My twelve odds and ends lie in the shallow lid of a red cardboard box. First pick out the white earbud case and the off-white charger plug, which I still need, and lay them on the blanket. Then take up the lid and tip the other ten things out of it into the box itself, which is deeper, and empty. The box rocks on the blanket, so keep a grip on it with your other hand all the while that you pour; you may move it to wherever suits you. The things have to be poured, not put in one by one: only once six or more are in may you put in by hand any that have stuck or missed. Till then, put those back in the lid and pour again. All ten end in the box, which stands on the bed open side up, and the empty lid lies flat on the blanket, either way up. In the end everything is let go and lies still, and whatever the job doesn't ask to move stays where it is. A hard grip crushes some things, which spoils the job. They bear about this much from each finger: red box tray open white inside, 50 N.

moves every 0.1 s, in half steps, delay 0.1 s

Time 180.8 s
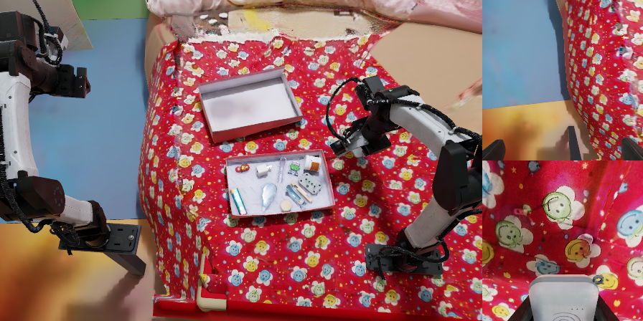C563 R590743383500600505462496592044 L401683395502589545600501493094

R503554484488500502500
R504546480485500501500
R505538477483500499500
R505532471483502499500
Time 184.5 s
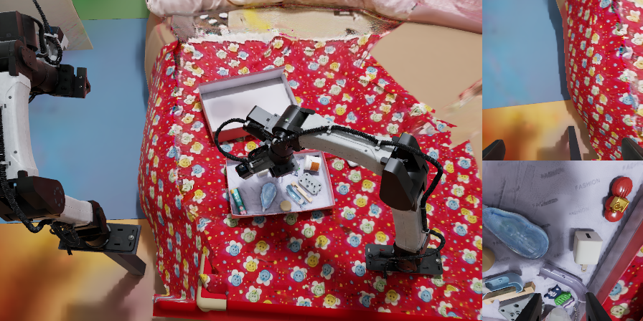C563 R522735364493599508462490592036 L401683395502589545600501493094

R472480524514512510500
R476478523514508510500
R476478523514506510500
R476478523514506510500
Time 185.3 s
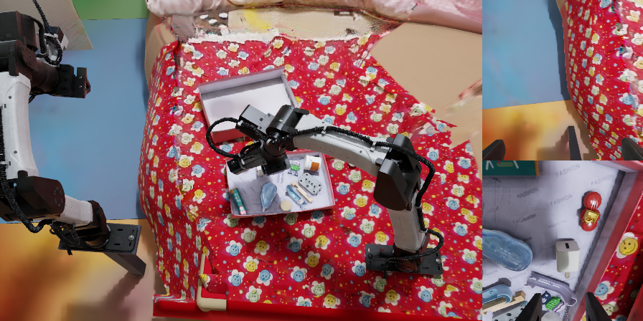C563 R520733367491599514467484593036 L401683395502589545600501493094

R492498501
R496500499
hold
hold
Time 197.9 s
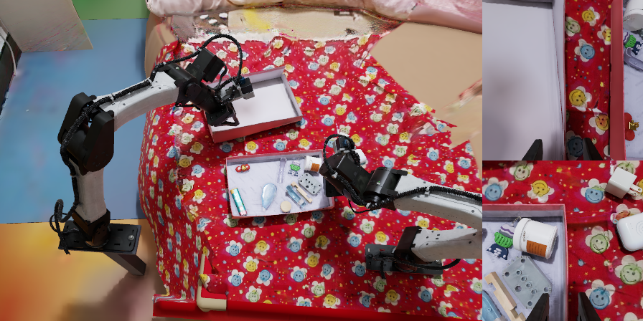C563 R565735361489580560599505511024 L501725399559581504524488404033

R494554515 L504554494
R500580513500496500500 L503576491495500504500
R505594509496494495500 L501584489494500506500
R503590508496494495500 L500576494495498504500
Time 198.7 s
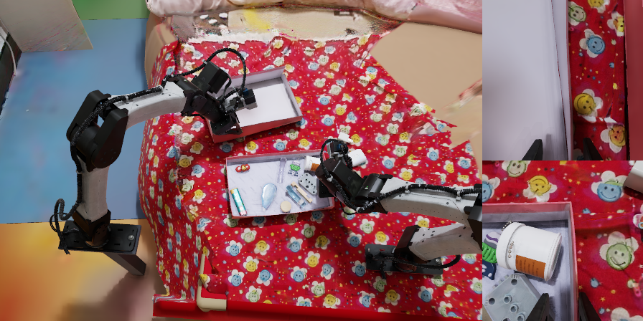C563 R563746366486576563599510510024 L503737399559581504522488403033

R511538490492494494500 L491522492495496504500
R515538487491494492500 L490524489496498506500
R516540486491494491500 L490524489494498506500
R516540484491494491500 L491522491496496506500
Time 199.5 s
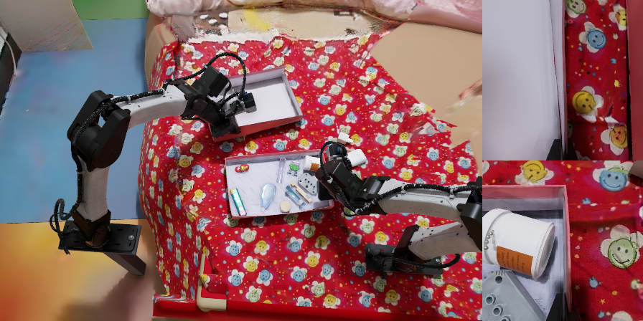C563 R564750365486578561599507512002 L503740397558581503523487404004

R501506496
R501506496
R501504496
R501504496
R501504497
R501504497
R501504497
R501504497
R501504497
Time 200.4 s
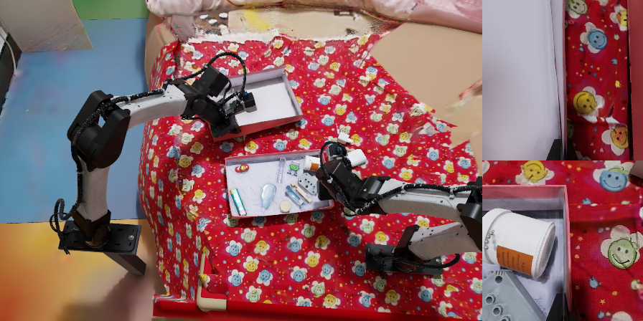C563 R564750365486578561599507513002 L503740398558581504523488404004

R501504497
R501504497
R501504497
R501504497
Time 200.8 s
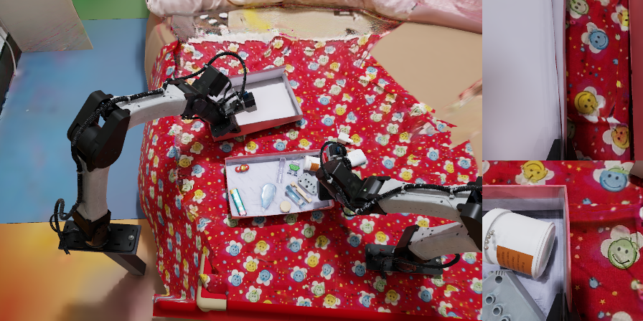C563 R564750365486578561599507513002 L503740398558581504524488404003

R501504497
R501504497
R503490497495500497500
R503474495492500496500
R506450492489500493500
R508426487489500491500
R515400482491500492500
R521384480495500497500
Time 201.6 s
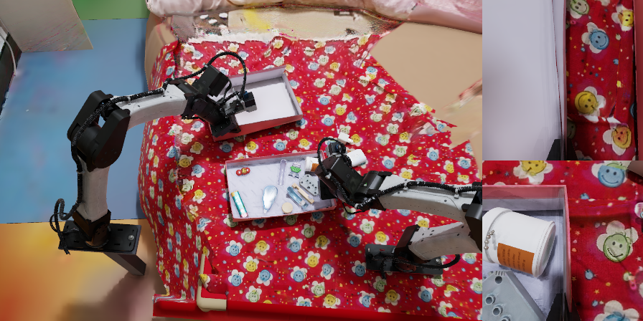C563 R566747363491583554599502514002 L503740398558581504524488404003

R529374492501496502500
R537374503504492505500
R551382527504486507500 L501494497
R555388545504476507500 L501488497
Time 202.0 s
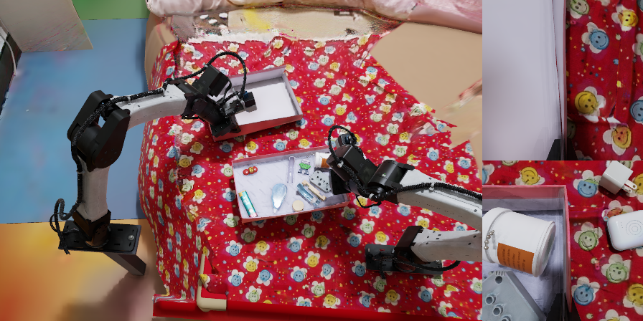C563 R572734363491585552599501517002 L503740398558582504524488404003

R552390567506464506500 L498474488
R542388581509452508500 L492462477499498498498
R523388594510442511500 L482456445497496497498
R508394601510436511500 L471448413497494497498
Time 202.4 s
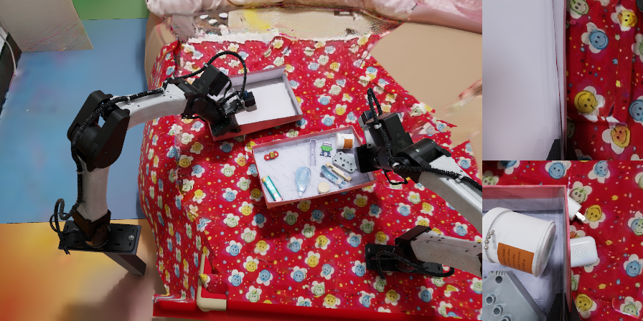C563 R585724374488586549597501523002 L502739397557582504524488404003

R490410604508430510500 L465452375496492495498
R480420604508428510500 L466458360497488492498
R463432605508428512500 L481462361501484489498
R453440604508430512500 L498464366502480487497
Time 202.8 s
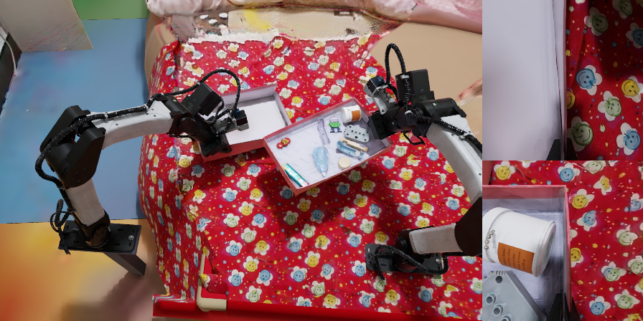C563 R589716395473586542586502551002 L494735373554584500527483405004

R439450601506434513500 L522466375501478485497
R430454595504438513500 L539468382501474483497
R426458582503446514500 L564468394500472481497
R426462569501450515500 L581468401497468480497
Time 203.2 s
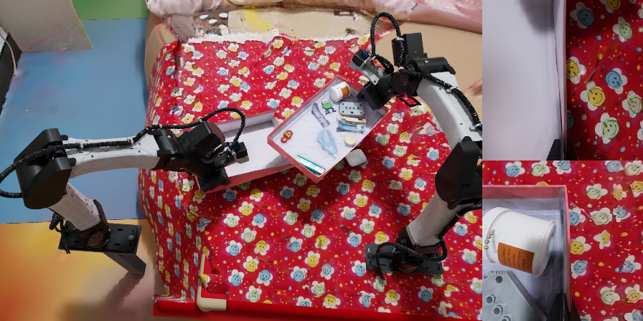C563 R584715413463586536570501571002 L496734352553585500530482406003

R430464544498460513500 L605466417497468478497
R437466525496468512500 L627464430498466475497
R444468497493476511500 L654460444496466474497
R452466482492482513500 L662458448495470472497
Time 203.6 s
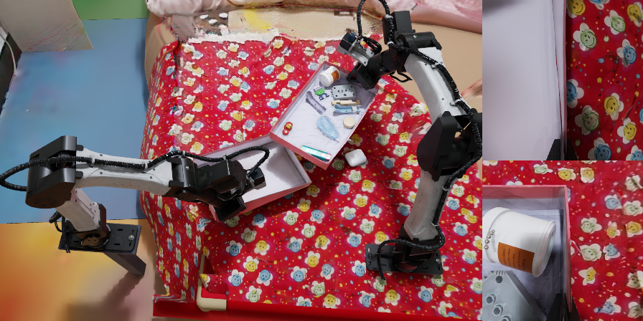C563 R578714427457585531557499582002 L508735335552586505539481410003

R462468475492488513500 L659458460495476472497
R468468475492492513500 L645462468496478474497
R472470478492494513500 L614470483499482477497
R472470480494496513500 L584480493502484480497
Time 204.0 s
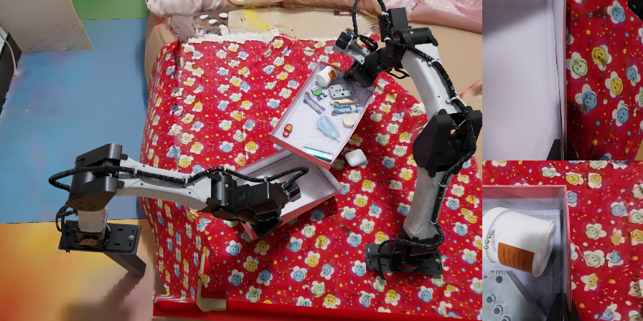C563 R576714427455585528553500585002 L530735326555583506545476414003

R472472480494496513500 L551488500503488484498
R472470480494496513500 L535492505503490484498
R475474481493496511500 L530488503501494485498
R480482485494498508500 L530486503501494483498
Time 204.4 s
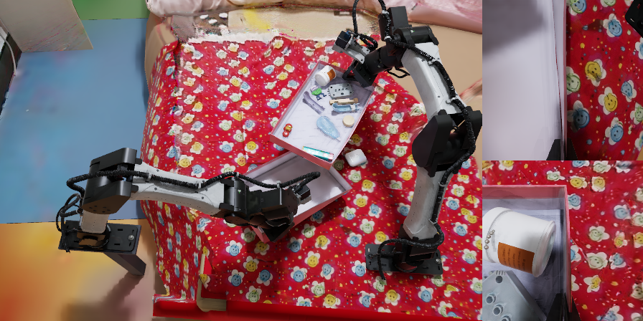C563 R574711426452583527551502586002 L535736325555583508548477415003

R490496489493500504500 L530486503501494483498
R498504494494502502500 L530486503501494483498
R502504499 L530486503501494483498
L530486503501494483498
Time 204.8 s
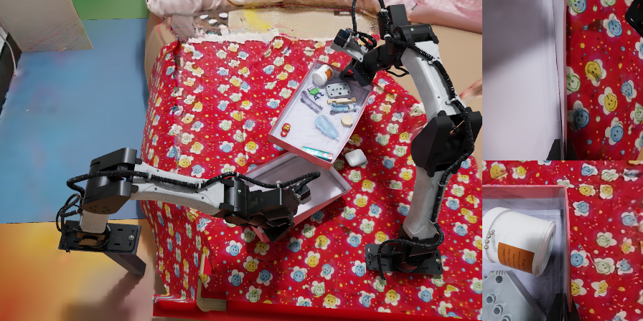C563 R573710424450583525550505586002 L535736326555583509548477415003

L530486501501496483498
L527486499499498485498
L525486498499500485498
L524486496498502488498
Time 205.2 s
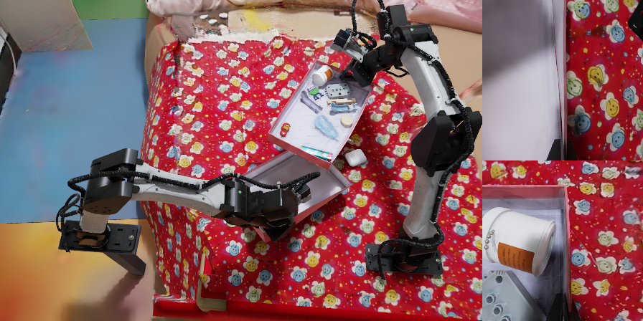C563 R573710424450583524551506586002 L535736327556582512551477417003

L522486495498502488498
L519486494499504490498
L517486494499504490498
L513488494499504492497
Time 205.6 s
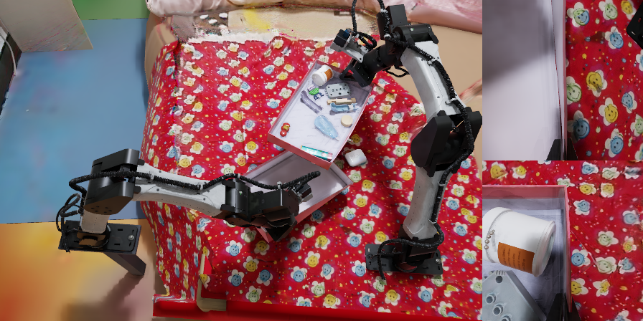C563 R573710424450583524551506586002 L537735327558580512551476417004

L506492494
L500498494
L496500495
L494502496
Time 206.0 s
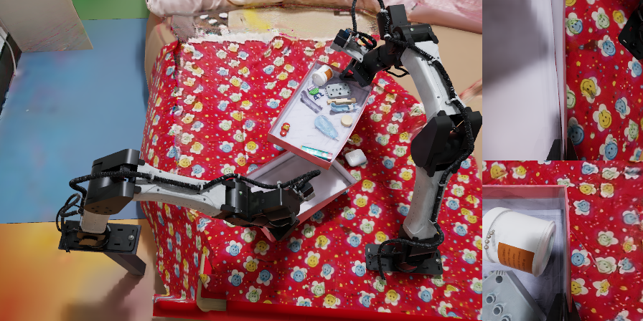C563 R573710424450583524551506586002 L539734327561578512549474417004

L494500496
L494500496
L495500497
L496500499
L496498499
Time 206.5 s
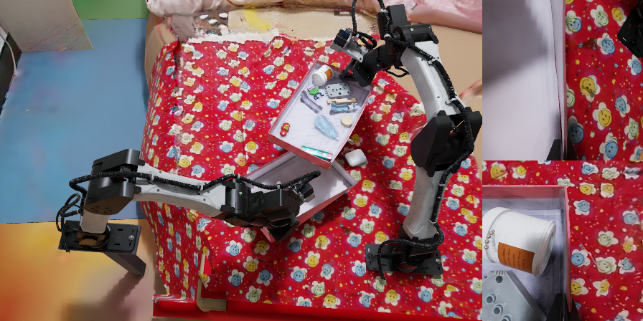C563 R573710424450583524551506586002 L539734326561578511549474416004

L496498499
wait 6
R494484508509496495500
R488466515518492492500
R478442516529488486500
R470428510534482482500
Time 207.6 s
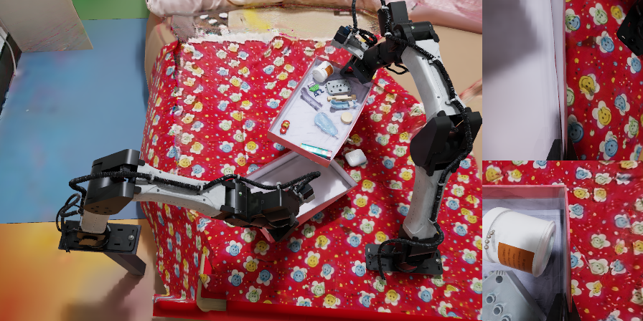C563 R572707426451582529551500586002 L538735326561579511548474416004

R463422502535480480500
R463422496535480478500
R462430487534480476500
R461436484534480476500
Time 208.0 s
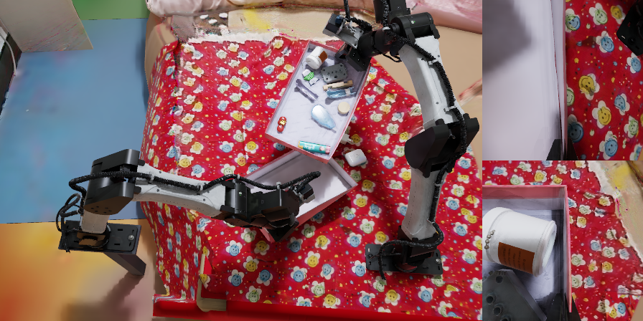C563 R564691428454578543541476588002 L538735326561579511548474416004

R456438481534478476500
R451428478539476479500
R447416473546474480500
R441418469549472482500
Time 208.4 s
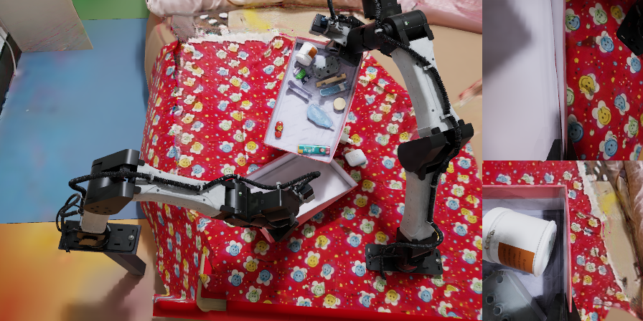C563 R556684425454575548528461588002 L538734326561579511548474416004

R436400458558468485500
R432376447568464490500
R429362433577460496500
R427356425583458502500
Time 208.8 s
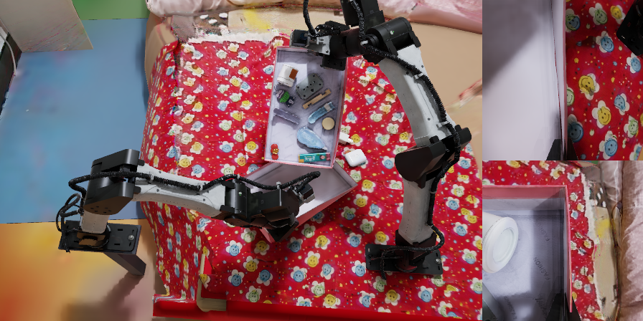C563 R542677416449569551505443582002 L538734326561579511548474416004

R433364419585456508500
R439372417586456511500
R451378415587456520500
R459380408588454523500
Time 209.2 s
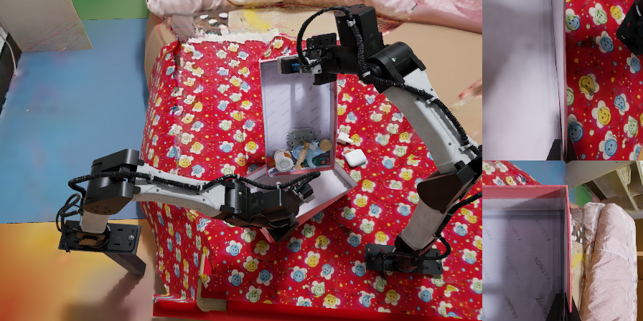C563 R531668401435554554487422562003 L538734326561578511548474416004

R475384399586454530500
R487384392585454535500
R504392398583460540500
R514398403581466541500
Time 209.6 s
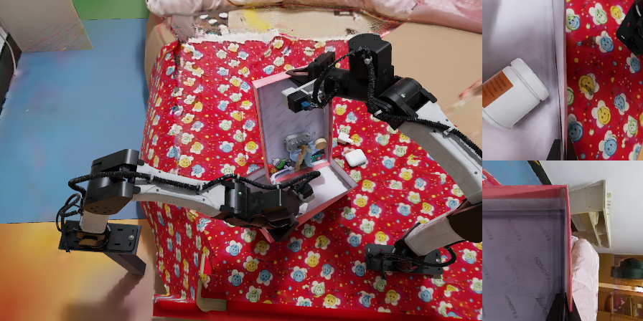C563 R528664385419533548483408536003 L538734326561579510548474416004

R523406410577472542500
R530412412575478541500
R537416416570484540500
R542420418570488540500
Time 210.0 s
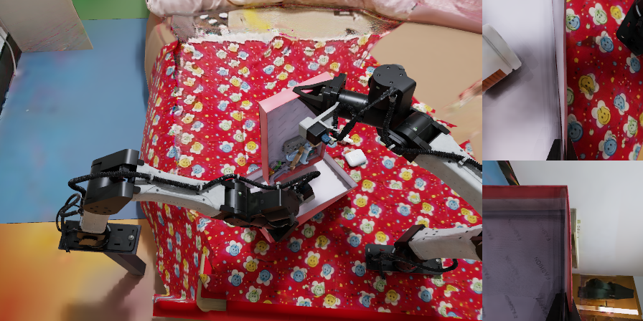C563 R531663375411516542491402516003 L538734326561579510548474416004

R547424419568492541500
R551430418566496541500
R554436417566500539500
R558440415564504540500
